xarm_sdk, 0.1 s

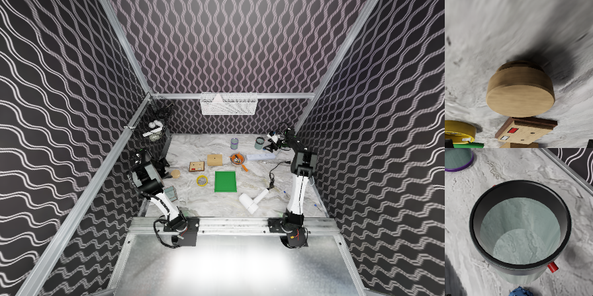R 566 -293 74, 45 68 -58, 83 -56 -1, 93. L 313 434 85, 17 -38 -91, 91 42 0, 92. Camera -126 58 887, 63 1 -78, 1 -100 -1
right.set_servo_cartesian([566.3, -292.6, 73.9, -179.0, -54.5, 55.4])
right.set_gripper_position(845)
left.set_servo_cartesian([312.8, 434.4, 84.8, -180.0, 24.6, 114.6])
left.set_gripper_position(840)

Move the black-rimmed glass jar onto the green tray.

right.set_servo_cartesian([587.0, -267.1, 58.8, -179.9, -54.9, 56.5])
right.set_gripper_position(847)
left.set_servo_cartesian([312.7, 434.4, 85.0, -179.9, 24.6, 114.7])
left.set_gripper_position(847)
